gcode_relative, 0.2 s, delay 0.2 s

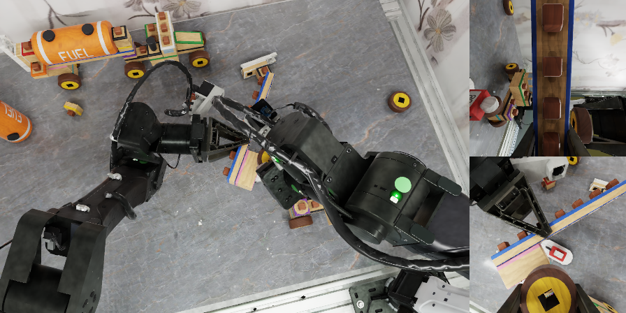R 284 -88 226, 46 22 -86, 46 -89 2, 51. L 343 -47 173, -28 -96 -1, -1 0 100, 31. Camera 162 7 759, 26 -6 -96, -22 -98 0

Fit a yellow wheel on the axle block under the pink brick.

T1 G91 G1 X0.5 Y0.0 Z0.1 A0.1 B0.1 C0.0 S10.2
T2 G91 G1 X0.0 Y0.0 Z0.0 A0.0 B0.0 C0.0 S0.0
